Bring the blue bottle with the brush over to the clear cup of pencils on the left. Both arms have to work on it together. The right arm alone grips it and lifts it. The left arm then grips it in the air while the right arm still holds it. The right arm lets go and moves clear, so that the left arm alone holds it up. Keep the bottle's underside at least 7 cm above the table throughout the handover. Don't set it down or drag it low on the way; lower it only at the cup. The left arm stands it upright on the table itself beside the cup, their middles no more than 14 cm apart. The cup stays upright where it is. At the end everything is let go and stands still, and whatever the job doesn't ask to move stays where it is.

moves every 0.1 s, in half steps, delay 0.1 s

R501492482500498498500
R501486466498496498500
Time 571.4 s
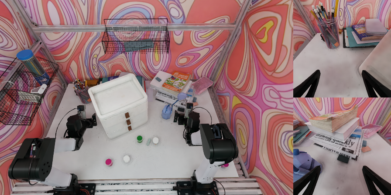C551 R557704386495537593600507503097 L405699376493538592600504506098

R484474445497492495500
R467460436499490494500
R469468451499490494500
R452482458495488493500
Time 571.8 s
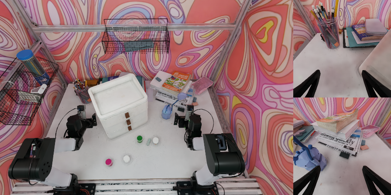C551 R555699379492536593600506506097 L405699376493538592600504506098

R445494464491490493500
R439496463491490493500
R446492470493494493500
R463498478493500493500
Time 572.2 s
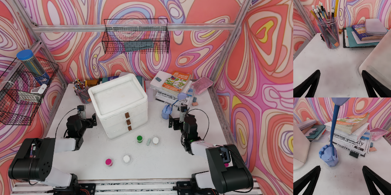C551 R545695374485537592599504514097 L405699376493538592600504506098

R470500483493502493500
R477492491497502495500
R480482497
R483476504
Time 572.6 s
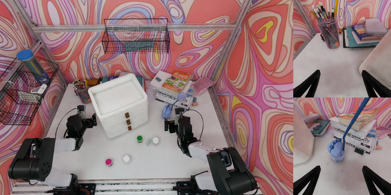C551 R538697370484543589598500518097 L405699376493538592600504506098

R483472506506502501500
R485472508506502503500
R483472508506502503500
R481470507506500503500
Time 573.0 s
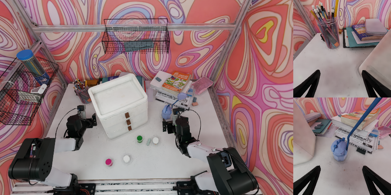C551 R536697369484544588598500518097 L405699376493538592600504506098

R485472506506502503500
R493474507506502503500
R497474508508504503500
R497474510508502503500
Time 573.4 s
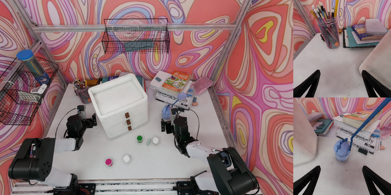C551 R534696369483544588598500519097 L405699376493538592600504506098

R497474510508502503500
R497474510508502503500
R497474510508502503500
R497474510508502503500
R497474510508502503500
R497474510508502503500
R497476508508502503500
R497480506506502503500
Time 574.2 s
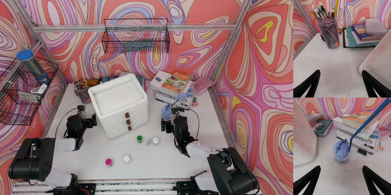C551 R534696370484544589598499518097 L405699376493538592600504506098

R497488504
R499494504
R500494502
R500496502
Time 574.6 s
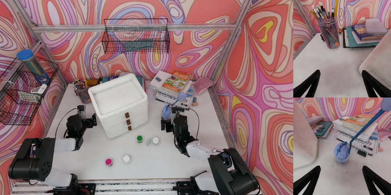C551 R534694370484542590598500518097 L405699376493538592600504506098

R500496502
R500496502
R500496502
R500496502
R500496502
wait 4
R497506518
R494512538
R489524559
R488532565
R491528559
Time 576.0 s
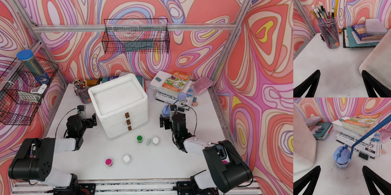C551 R532695376485542590599500516097 L405699376493538592600504506098

R490520551
R492516543
R491516535
R494520527
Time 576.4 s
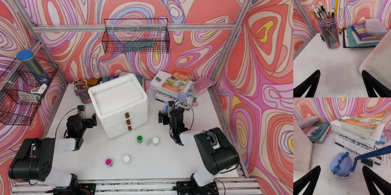C551 R531698384486541590599501515097 L405699376493538592600504506098

R495520521
R497522518
R498522516
R498524516498496498500
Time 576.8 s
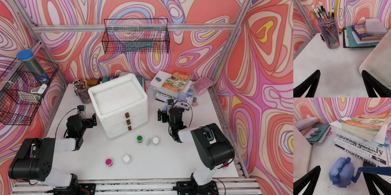C551 R530698388485540590599501516097 L405699376493538592600504506098

R498524516496496497500
R500522512496496497494
R501518506497496495494
R502520500497496495488
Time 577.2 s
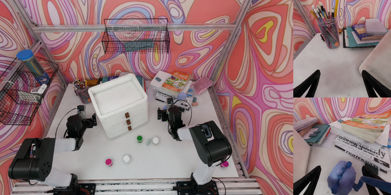C551 R530699390485540591599501516095 L405699376493538592600504506098

R500522498497496495488
R500522498496496497488
R500522498496496497488
R500524498494496497488
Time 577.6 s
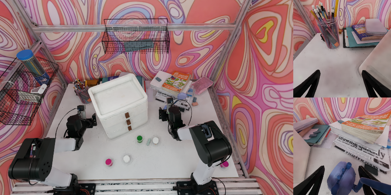C551 R530699391485539591599501516076 L405699376493538592600504506098

R502524498494496497488
R502524498495496495488
R502524498495496495488
R500524498495496495488
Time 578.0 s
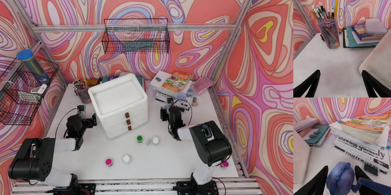C551 R530699391485539591599501516061 L405699376493538592600504506098

R500524498495496495488
R500524498494496497494
R500524498494496497494
R500524498494496497494
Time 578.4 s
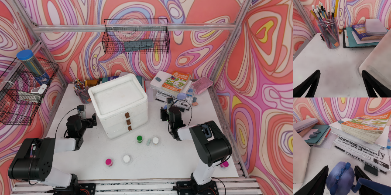C551 R530699391485539591599501516060 L405699376493538592600504506098

R500524498495496495504
R500524498494496497500
R501524496494496497500
R501524496494498497500
R501524496494498497500
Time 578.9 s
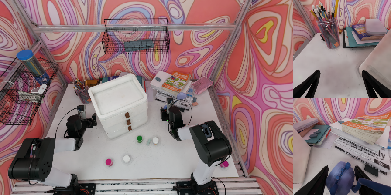C551 R530699391484539591599501517060 L405699376493538592600504506098

R501524496495498495500
R501524496495498495500
R501524496494498497500
R501524496494498497500
R501524496494498497500
R501524494494498497500
R501524494494498497500
R501524494495498495500
R501524494495498495500
R501524496494498497500
R501524496494498497500
R501524494494498497500
R501524494494498497500
R501524494494498497500
R501524494494498497500
R501524494495498495500
R501524494493498495500
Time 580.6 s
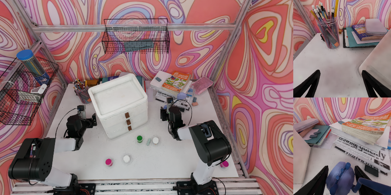C551 R530699391484538591599501517060 L405699376493538592600504506098

R503524492492498497500
R503524492492498497500
R499498490492494497500 L504484486502510500500
R496472485492490497500 L508468473502518500500
R486432474493476495500 L519438450504532501500
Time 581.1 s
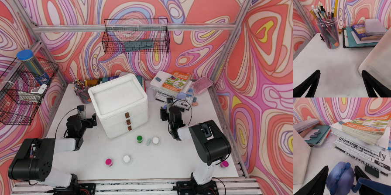C551 R529699391483539591598501518060 L406699375495538592600504504098

R477394462496464497500 L526418435506544501500
R467364461502454500500 L540414423502554500500
R458358457504446501500 L553428417496560501500
R451380448500440498500 L569436415488564498500
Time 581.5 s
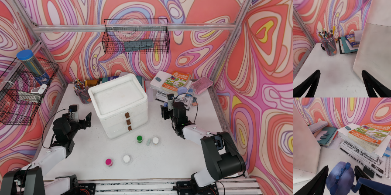C551 R527684387470540587595501532060 L406681367510528596599505488098

R447400438494438497500 L575428418488566498500
R446406429494436497500 L585414419490568497500
R442400425496436497500 L589412418491568495500
R437390418498436500500 L599414418489568494500
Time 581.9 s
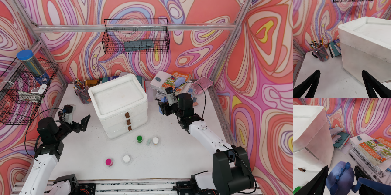C551 R520668381448541575582501557060 L415665356536527590592507461098

R433384409500436500500 L603414420489566492500
R428384396500436502500 L608416425489564492500
R426388386498436502500 L614420428489564492500
R428406384498442502500 L604438439489558494500
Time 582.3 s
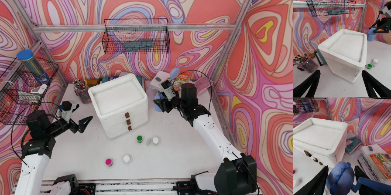C551 R511651373430541558564500577060 L428648347561526575577506436098

R439420390498448500500 L588456450488550496500
R450436398496454499500 L575470458488542498500
R467452420496466499500 L553480467490530499500
R467450422498466502500 L551476469494530499500
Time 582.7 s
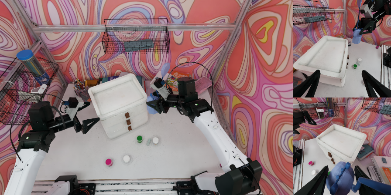C551 R502640361419541542546500589060 L441640342576527559560502420098

R465452422496464501500 L553472467496532499500
R456444415498460502500 L564464467498538500500
R466456432498468502500 L547474472498528498500
R468458429496466501500 L547480472498530500500
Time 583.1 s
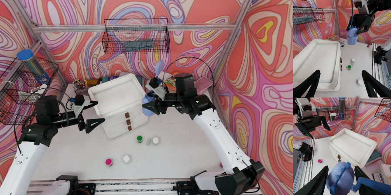C551 R496630351413541528530500595060 L450636340585529544546500411098

R472462429494466501500 L547482471498532500500
R468456429496466501500 L553478471498534500500
R475462434496470501500 L540482474498528498500
R482470441496474501500 L536484473500528500500
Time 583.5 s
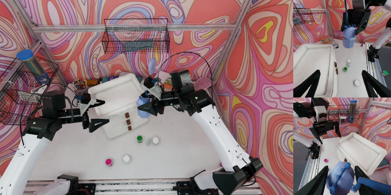C551 R491624344410541516517500598060 L457635338590530532534499406098

R487478450496478501500 L536486473500528500500
R487482454496480501500 L536484473500528500500
R488482456495482503500 L532488474498526498500
R490480460497484504500 L526488476498522498500
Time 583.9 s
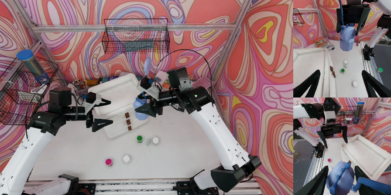C551 R488622340410542509510500600060 L462634337593530522523499403098

R495482467497488504500 L517490478498518498500
R496484471497490504500 L515488478500516498500
R498486475497490504500 L517488478500518498500
R499488478497490504500 L522488477500520498500
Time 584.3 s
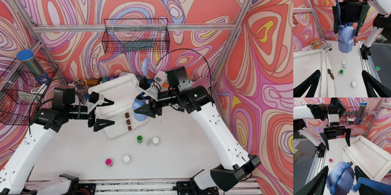C551 R488621338409542507508501600060 L465634336594531516517499401098

R499488478497490504500 L519490479498518498500
R499488478497492504500 L513490480498514498500
R499488478497492504500 L507490481498510498500
R499486478499492504500 L505488481498510498500
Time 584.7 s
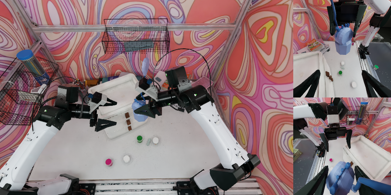C551 R487621338410542506507501600060 L467634335594531511512499401098

R499486478499492504500 L505488482498508498500
R499486478499492504500 L505488482498508498500
R499486478499492504500 L504490484498508498500
R499486478497492504500 L504490484498508498500
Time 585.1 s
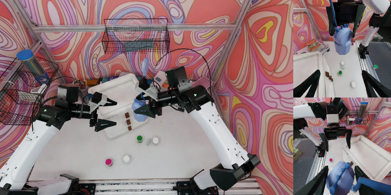C551 R487621338410542506507501600060 L467633335594531511511499401098

R499486480499494504500 L504490484499508496500
R500490486499496504500 L504488484499506496500
R499496490 L504490484499506496500
R501496490 L504490484498506498500
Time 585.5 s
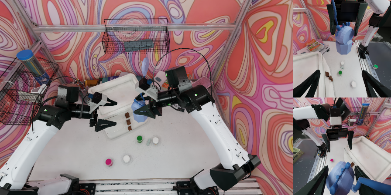C551 R487620337409541504505501600060 L467633335594531510511499401098

R501496490 L504490484498506498500
R501496490 L504490484498506498500
R501496490 L502490484498506498500
R501496490 L502490486498506498500
R501496492 L502490486498506498500
R501496492 L502490486498506498500
R501496494 L502490486498506498500
R501498496 L502490486498506498500
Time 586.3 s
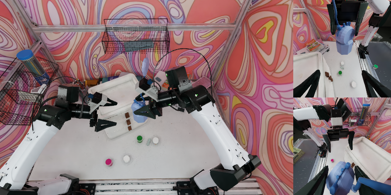C551 R487620336409541503504502600060 L468633335594531510511499401098

L502490488498506498500
L503494490
L503498494
L503500496
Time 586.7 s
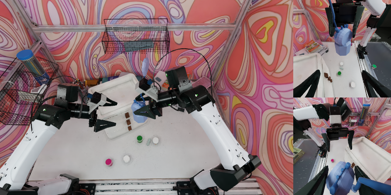C551 R487620336409541503504502600060 L468632334595531508509499400098

hold
hold
hold
hold
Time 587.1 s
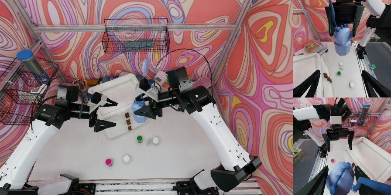C551 R487619335409540503504501600060 L468632333595531507508499400098

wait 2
L522500501
L544500502
L570502508
L576508521500492500500
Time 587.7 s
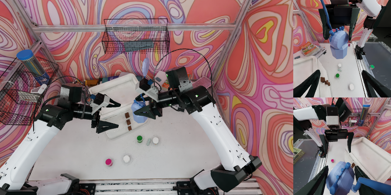C551 R487619335409540503504501600060 L473631331595530503503499400098

L570512531498486502500
L562516535498484502500
L549514536500484502500
L542512532500484500500
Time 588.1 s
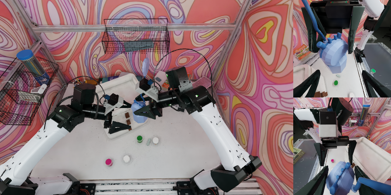C551 R487619335409540503504501600060 L483632330595530501501498400098

L532510531502486500500
L522508528502486500500
L519510525500488500500
L517508523500488500500
